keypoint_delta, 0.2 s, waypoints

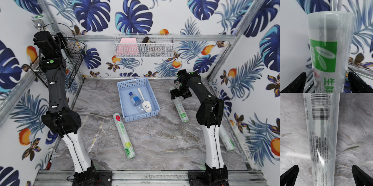R 293 750 561, -1 100 9, 99 0 16, 94. L -472 320 643, -50 -8 86, 87 -1 50, 76. Camera 808, 0 78 63, 100 0 0

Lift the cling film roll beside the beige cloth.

R499531504497500490506500492 L495522511505518504497515501
